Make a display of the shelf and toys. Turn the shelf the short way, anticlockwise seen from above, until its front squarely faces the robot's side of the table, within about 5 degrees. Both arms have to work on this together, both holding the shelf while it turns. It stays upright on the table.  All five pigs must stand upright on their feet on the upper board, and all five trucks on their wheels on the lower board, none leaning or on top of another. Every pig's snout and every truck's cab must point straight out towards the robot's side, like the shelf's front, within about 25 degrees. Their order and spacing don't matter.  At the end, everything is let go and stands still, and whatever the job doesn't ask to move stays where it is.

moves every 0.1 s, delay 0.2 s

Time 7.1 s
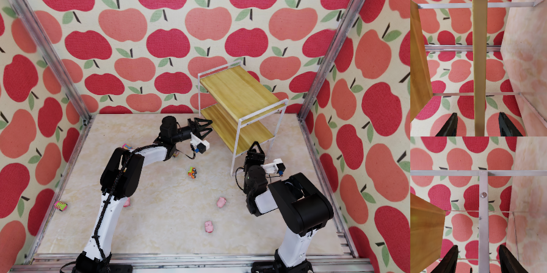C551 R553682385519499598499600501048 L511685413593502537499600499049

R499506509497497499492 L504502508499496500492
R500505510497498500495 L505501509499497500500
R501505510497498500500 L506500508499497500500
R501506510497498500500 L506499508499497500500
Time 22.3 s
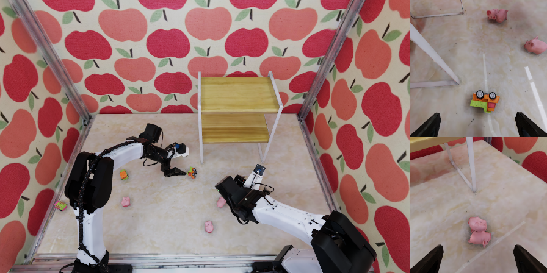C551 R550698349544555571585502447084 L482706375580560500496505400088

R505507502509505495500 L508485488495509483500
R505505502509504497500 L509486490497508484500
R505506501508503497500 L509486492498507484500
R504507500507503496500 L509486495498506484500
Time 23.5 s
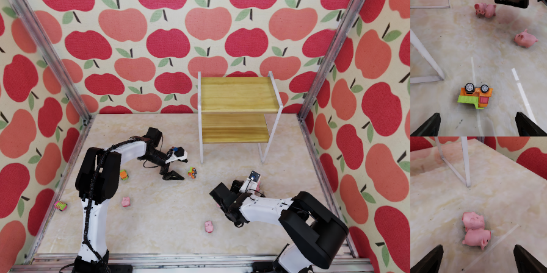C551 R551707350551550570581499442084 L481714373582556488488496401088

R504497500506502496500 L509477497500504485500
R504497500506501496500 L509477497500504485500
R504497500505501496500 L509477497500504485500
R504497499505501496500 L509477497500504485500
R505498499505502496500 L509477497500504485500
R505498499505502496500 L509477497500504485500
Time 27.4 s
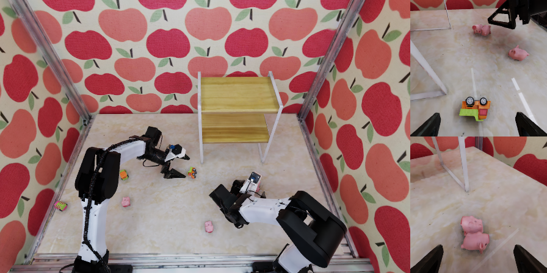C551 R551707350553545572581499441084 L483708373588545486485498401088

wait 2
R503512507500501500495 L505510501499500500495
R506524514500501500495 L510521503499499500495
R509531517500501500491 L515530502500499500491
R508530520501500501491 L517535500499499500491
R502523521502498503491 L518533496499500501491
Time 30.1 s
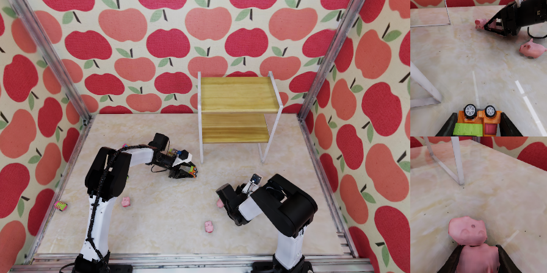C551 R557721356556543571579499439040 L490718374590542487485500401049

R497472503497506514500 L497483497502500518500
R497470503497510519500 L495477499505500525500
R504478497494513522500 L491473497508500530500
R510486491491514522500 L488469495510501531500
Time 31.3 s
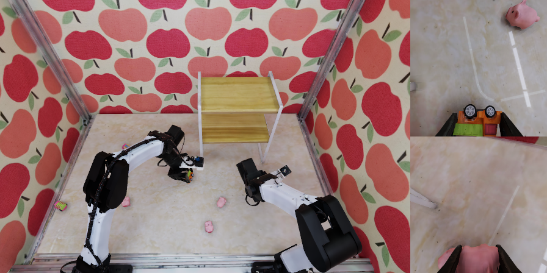C551 R570708354549575544543523413040 L486713363542590487480495402049

R510495505497512527500 L475475490513500530500
R508494508497511527500 L474475489513500530506
R506495512497511527500 L473475489513500530500
R505497513496511527500 L473474490513500529506
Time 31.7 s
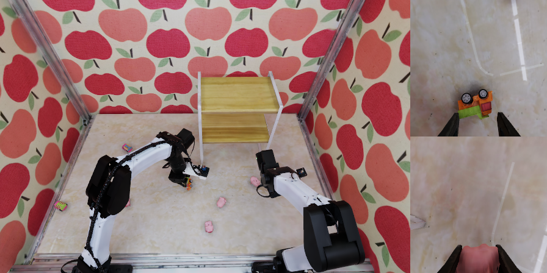C551 R577707354539585534525526407040 L483713358519598491476495403045

R500500500500500500500 L500500500500500500506
R500500500500500500500 L500500500500500500500
R497499498 L501499503500499497506
R502493505502501502500 L496499501
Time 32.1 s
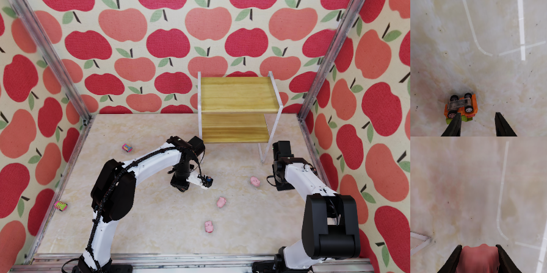C551 R580709355531591528513525404040 L482713354503600494475495403040

R501493506503501502500 L495498499500500502506
R499493506 L495498499500501502506
R499493506 L495498499
R499493506 L495497499500500502506
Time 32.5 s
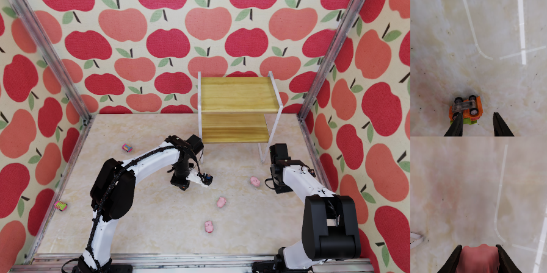C551 R581709355532591527511525404040 L482713354503600494475495403035

R499493506 L495497499
R499493506 L495497499500500502506
R498493506 L495497499500500502506
R497493506 L495497499
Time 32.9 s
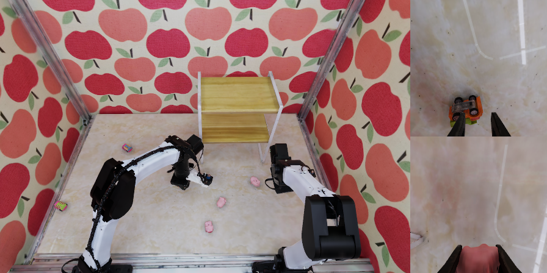C551 R582709355532591527511525404040 L482713354503600494475495403030

R497494505 L495497499500500502506
R497495504 L496497500
R497495504 L496497500501500502506
R498496503 L498498501501500501506
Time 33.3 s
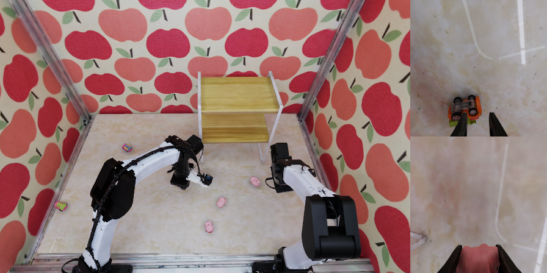C551 R582708356531591528511526404040 L481713354502600494475494403026

R498497502 L501499502501500499500
R498497502 L503499502501500499506
R498497502 L503499502
R498497502 L503499502501500499506
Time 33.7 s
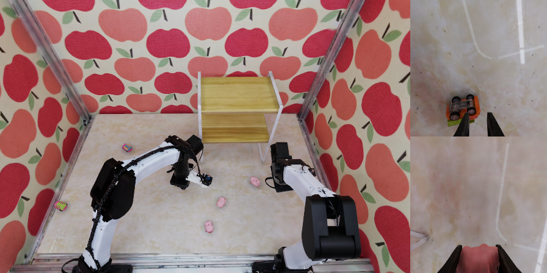C551 R582708356531591528511526404040 L481713354502600493475494403021

R498497502 L502499503501500499506
R498497502 L503499502
R499497502 L503499502501500499506
R499497501 L502499502
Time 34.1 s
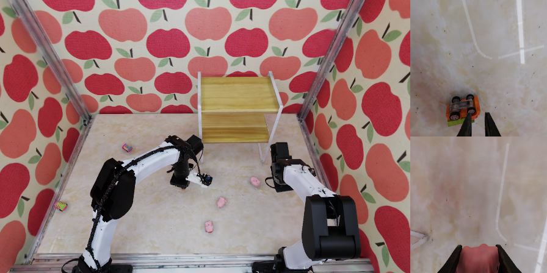C551 R581708356531591528511526404039 L481713354502600493475494403016

R499498501 L502499502501500499506
L503499502501500499506
L503499502
L502499502501500499506
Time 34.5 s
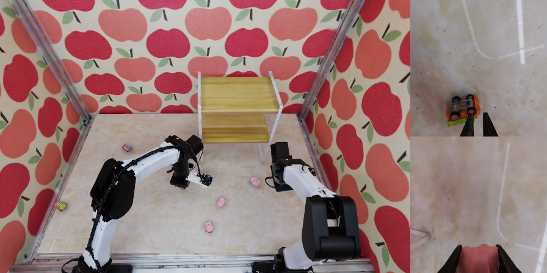C551 R581708357530591529511527404039 L481713354502600493475494403012

L502499502
L503499502501500499506
L503499502501500499506
L503499502
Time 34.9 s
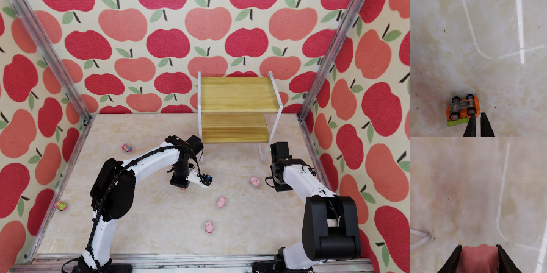C551 R581707357530591529511527404039 L481713354502600493475494403007

L502499502501500499506
L502499502
L502499502501500499506
L502499502501500499506
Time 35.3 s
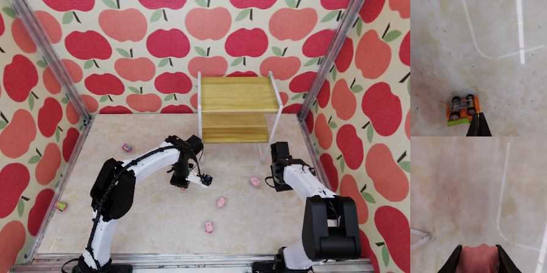C551 R581707357530591529511527404039 L481713354502600493475494403003

L502499502
L502499502501500499506
L502499502
hold
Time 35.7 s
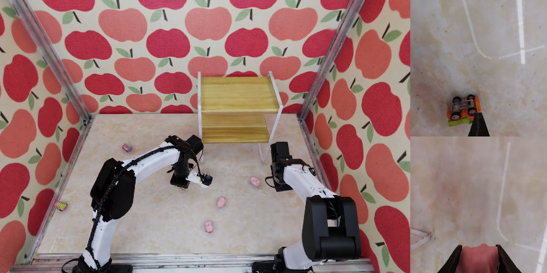C551 R581707357530591529511527404039 L481713354502600494475494403000

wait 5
R501499503499503507500
R502498507498505513500
R502499509497508519500
R501505507494508522500
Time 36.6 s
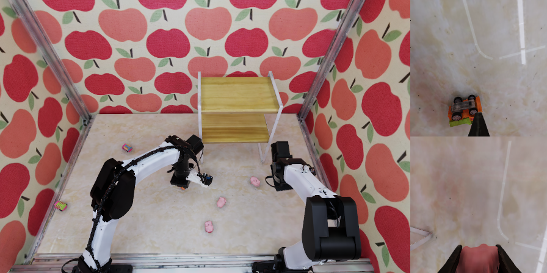C551 R581705359527591531508530405039 L481713354503600494475495403000

R501512504492509524500
R504513505491511524500
R506512507491512524500
R506511509491513525500
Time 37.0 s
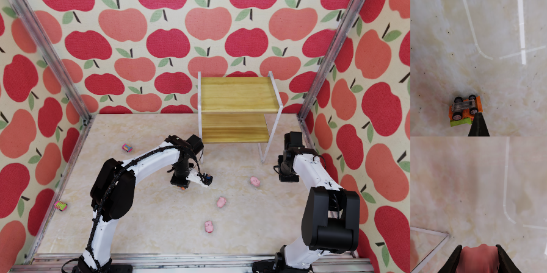C551 R584704364513595528494529405039 L481713354503600494475495403000

R505511508491513525500
R504512507491514526500
R503513506491514526500
R503514506491514526500
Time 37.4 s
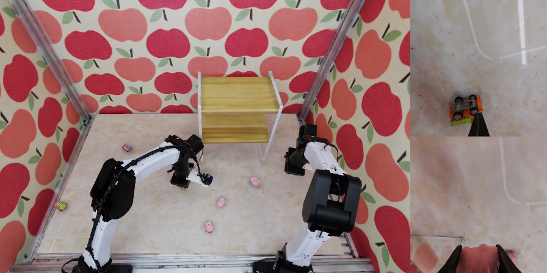C551 R590704371494597524473521406039 L482713354503600494475495403000

R503516506491514526500
R501518505491512524500
R498517501492510520500
R493518496493506515500
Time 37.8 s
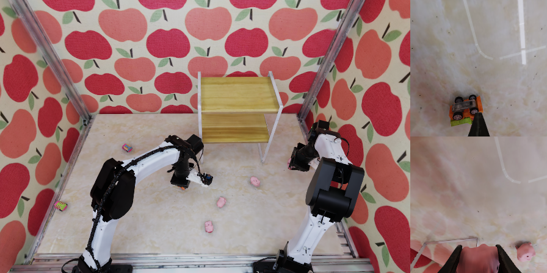C551 R594705376480595522458512410039 L482713354503600494475495403000

R491518493494503510500
R492518493494501508500
R494521492494501506500
R495522492494501506500
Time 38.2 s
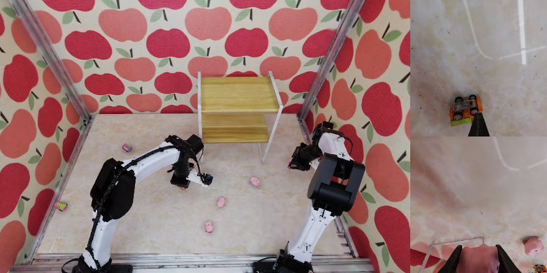C551 R595708378472593521452505413039 L482713354503600494475495403000

R496522493495501505500
R495523493496501505500
R495521492495501505500
R495520490495501505500
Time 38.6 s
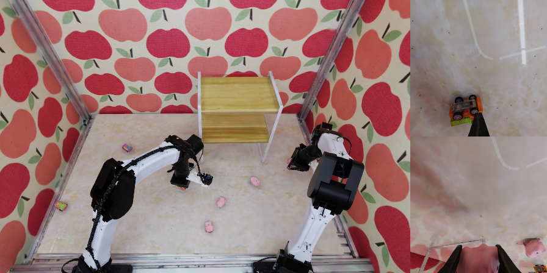C551 R595710379471593521451505413039 L482713354503600494475495403000

R494519489494500505500
R494518489494500505500
R494518488494500505500
R494518488494501505500
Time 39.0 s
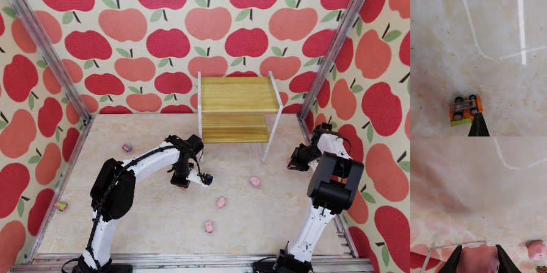C551 R595710379471593522451505413039 L482713354503600494475495403000

R494518488494501505500
R494518488494501505500
R494518488494500505500
R494517488494500505500
R495515490495500505500
R496512491496500504500
R496511491496501504500
R496511491496500504500
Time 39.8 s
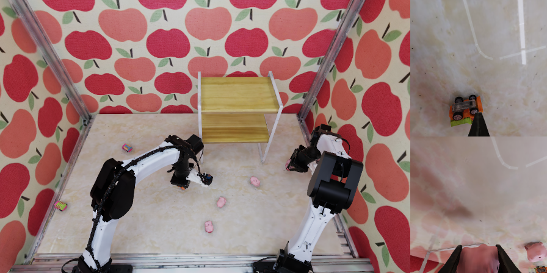C551 R594712378470593520451503413039 L482713354503600494475495403000

R496511491496500503500
R496510492496500503500
R496511492496500503500
R497510492496500503500
R497510492496500503500
R497510492496500503500
R496510492496500503500
R496510492496500503500
R497510492496500503500
R497509493496500503500
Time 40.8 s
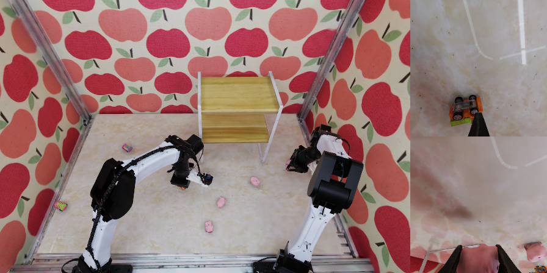C551 R594712378469593520451503413039 L482713354503600494475495403000

R497508493497500503500
R497507493497500503500
R497506493497500503500
R497506493497500502500
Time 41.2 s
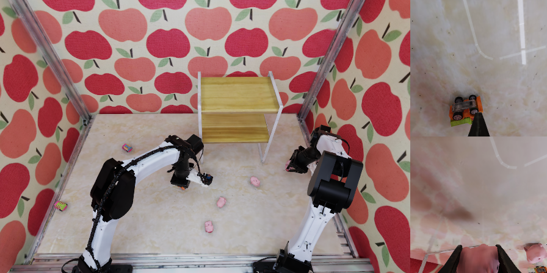C551 R594713378469593519451502413039 L482713354503600494475495403000

R497506493497500502500
R497506493497500502500
R497507493497500502500
R496507493497500502500
R497505494497500502500
R498504496
R498504496
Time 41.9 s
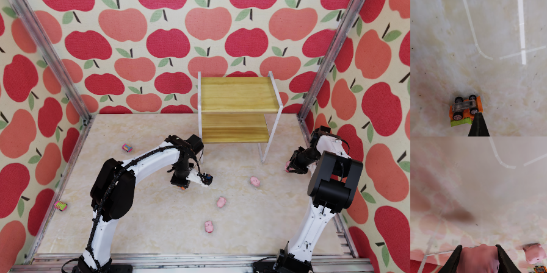C551 R594714377468593519451501413039 L482713354503600494475495403000

R498504497
R499504497
R498504497
R498504497
R499504498
R498511497 L495496502499499495514
R498517497 L491491505499498490506
R498522496 L490490505498497483511
R498523497 L489486505498496478506
R499520498 L494480505500496473521
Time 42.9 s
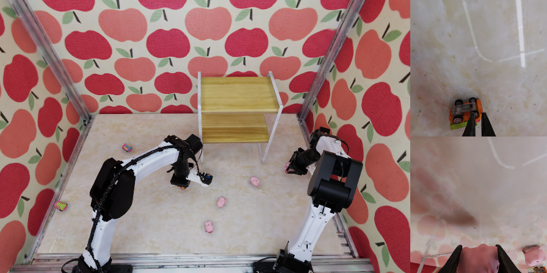C551 R594717376468593517451499413039 L480714354508599491477493403008

R499517500 L501478505501497470515
R500512500 L504479505501498469522
R500509500 L504481505501498469515
R499506499500500501529 L504481505501498469522
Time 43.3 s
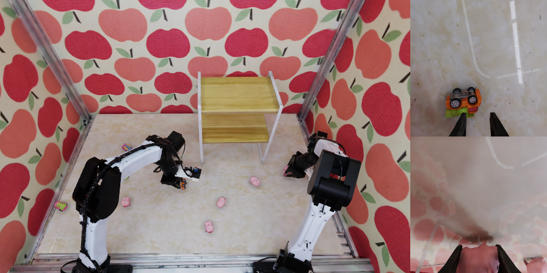C551 R593721376468593517451499413039 L476712355532594489484494402035

R499505498499500501529 L503479505501497468515
R498505497499500501517 L504477506502497468522
R498505497 L504476506502497467515
R501490496 L503476506503498468521
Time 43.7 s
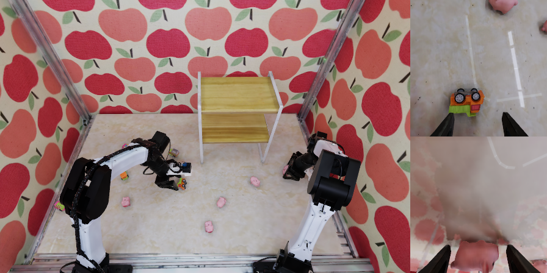C551 R594721376468593518451500413066 L475712356553584489489494401060

R503475494 L503477505503498468513
R504473496 L503477504504499475507
R504473499503494494500 L503479504504499474500
R502476500506488487500 L502481504504498473500
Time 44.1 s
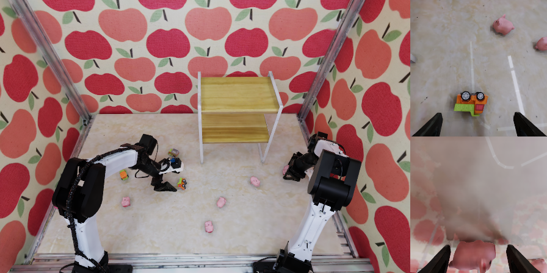C551 R594720375467593516450497414067 L474710358575566491494493400083

R502478499507484482500 L501496502503498477500
R502482498507482479500 L500508502503499482500
R502487499506481478500 L503506503503500488500
R505488500507481477500 L502504501502501491500
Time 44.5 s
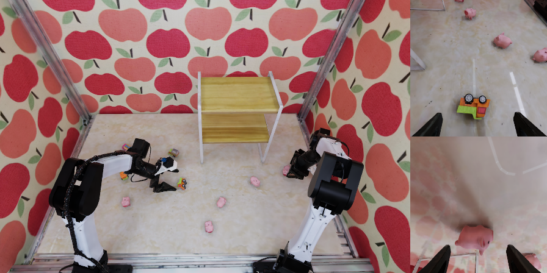C551 R595715375474595518457505410067 L474710358585553495496495400083

R507488501507481476500 L501497500502500494500
R508486502508481475500 L500495499501500495500
R509485505509481475500 L499497497500500495500
R509485506509481475500 L499497497500500496500
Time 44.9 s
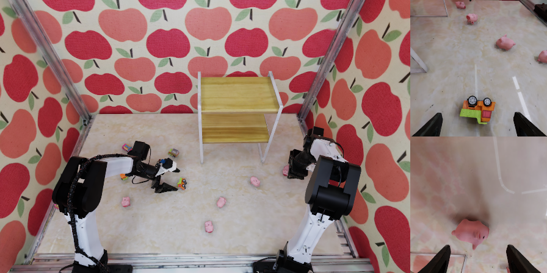C551 R594713373490598519478517404067 L475712360588548496496498400083

R509485506510481475500 L499497496500501496500
R509484506510482474500 L498498496500501496500
R509483507510482474500 L499498496500501496500
R510481510511482474500 L498498496500500497500
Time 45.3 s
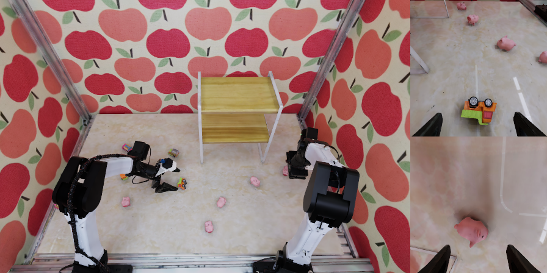C551 R594712372503597524496524403067 L475712360588548496496498400083

R510480511511481474500 L498498496500500497500
R509480510511481473500 L498498496500500497500
R508479510511482473500 L498498496500500497500
R507478511512482473500 L498498496500500497500
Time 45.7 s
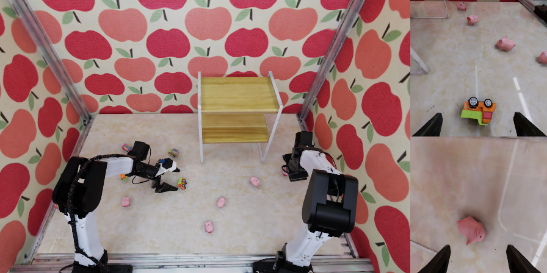C551 R595710371518593533522529407067 L475712360588547496496498400083

R507478511512482474500 L498498496500501497500
R506477511513482474500 L498497497500501497500
R505478512513482473500 L498497497500500497500
R504478513514482473500 L498497497500500497500
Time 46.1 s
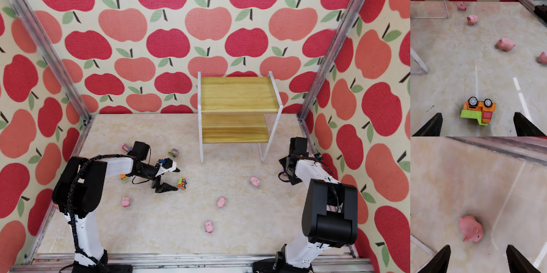C551 R594710369528586542544528414067 L475712360588547496496498400083

R503478514514482473500 L498497497500500497500
R502478514515483473500 L498497497500501497500
R502477515515483474500 L498497497500501497500
R502477515516483474500 L499497497500500497500
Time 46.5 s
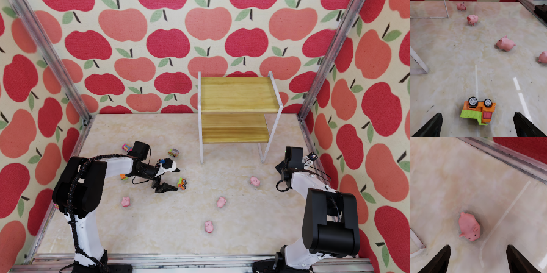C551 R593710368534578552562523425067 L475712360588547496496498400083

R503476516517483474500 L499498497
R502476517517483474500 L499498497
R502475518518482474500 L499497497
R502475520518482474500 L499497497
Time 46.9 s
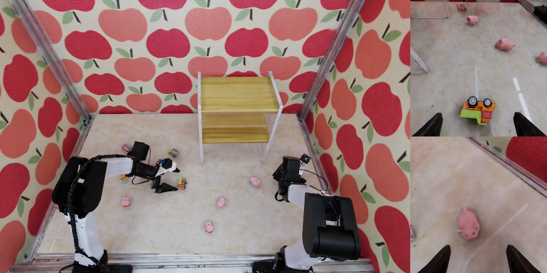C551 R593713367538568562578513439067 L475712360588547496497498400083

R502481518516487480500 L499497497
R500483518514491486500 L499497498
R501482517513495491500 L499497498
R501483515512497493500 L499496498
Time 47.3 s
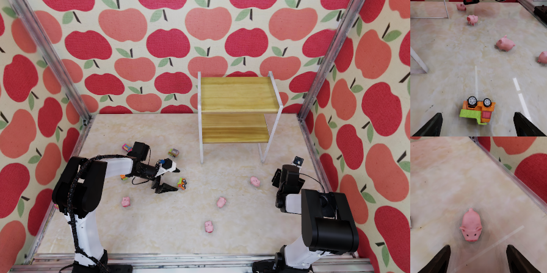C551 R592714368538556573589501454067 L475712359588547496496498400083

R501487512511498495500 L499497499
R501491510509498496500 L499497499
R501491509509499496500 L499497499
R501488509509499496500 L499497499
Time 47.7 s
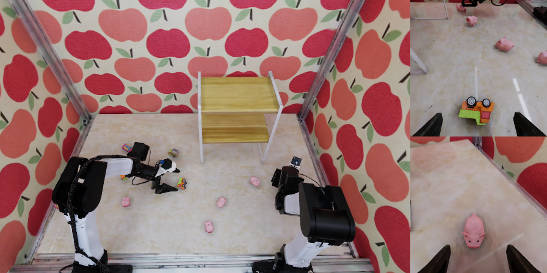C551 R592715369538553576590499456067 L475712359589546496496498400083

R501485508509499497500 L499497499
R501484508508500497500 L499497499
R501484508508500498500 L499497499
R501485508507500498500 L499497499
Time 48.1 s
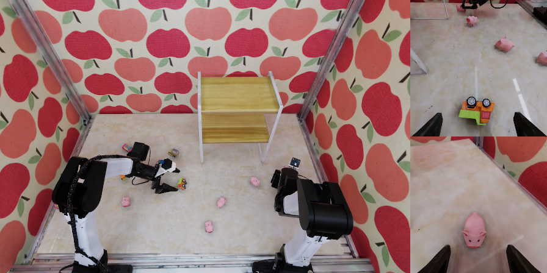C551 R592716370538552577590499456067 L475712359589546496496498400084

R501485508507500498500 L499497500
R501485508507500498500 L500497500
R501485508507500498500 L500497500
R501485508507500498500 L500497500
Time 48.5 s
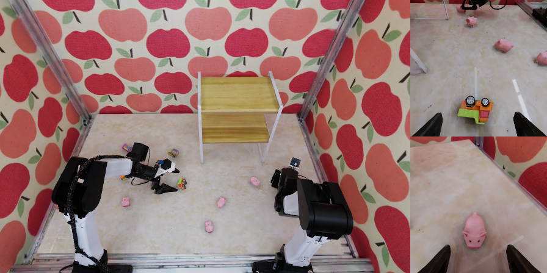C551 R592716370538551577590499456067 L474712359589545496497497400084

R501486507507500498500 L500497500
R501488506506500498500 L500497500
R501491504504500498500 L500497500
R501495502 L500497500
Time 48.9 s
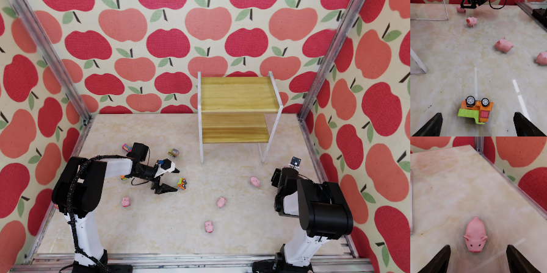C551 R592714371538548579590500457067 L474712359589545496497497400084

R501497501 L500497500
R501497501 L500497500
R501498500 L500497501
R501498500 L500497501
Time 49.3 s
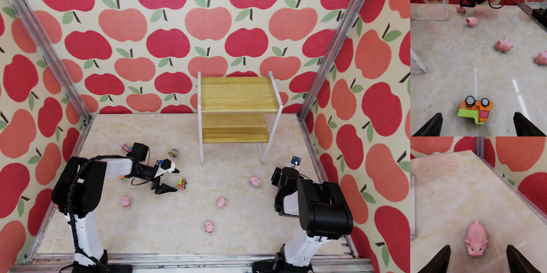C551 R592713372538546580590500457067 L474712359589545496497497400084

R501498500 L500498501
L500498501
L500498501
L500498501
L500498500
L500498500
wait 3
